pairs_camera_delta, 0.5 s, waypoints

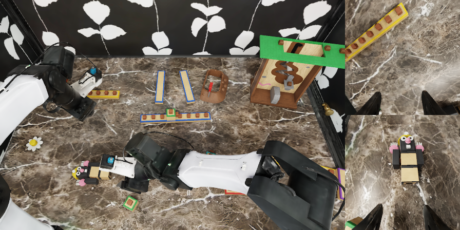R -148 180 665, -72 31 62, 9 -85 52, 57. L -281 -22 704, -2 22 97, 83 55 -11, 57. Camera 712, -1 -53 -85

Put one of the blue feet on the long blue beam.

R: position x=+96 y=+12 z=-53 rotation rx=-4.9 ry=+13.1 rz=+12.7 grip=+1 | L: position x=+108 y=-56 z=+57 rotation rx=+6.9 ry=-0.9 rz=-16.8 grip=-1
